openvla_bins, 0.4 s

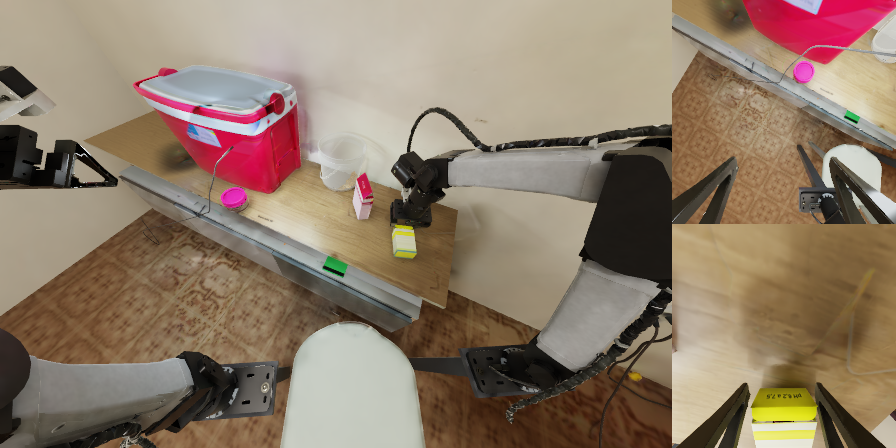R 212 3 598, -1 48 88, 99 12 -5, 65. L -402 -66 289, -5 12 99, 100 -3 5, 93. Camera 511, 3 -58 -81

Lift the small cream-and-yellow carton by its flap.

128 128 128 128 128 127 157 128 128 128 128 128 128 255
